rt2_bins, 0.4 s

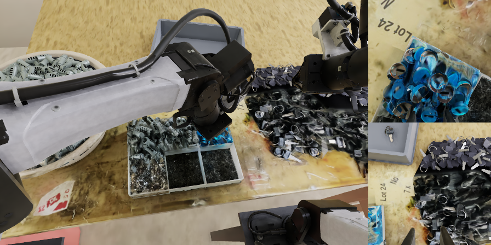R 280 -335 198, 56 -5 -83, -9 -100 0, 23. L 252 -143 81, 16 -30 -94, -88 -48 1, 25. Camera 19 -27 523, 49 -11 -87, -13 -99 6

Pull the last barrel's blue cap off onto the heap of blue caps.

0 128 128 128 128 128 128 190 125 133 156 118 122 128 188
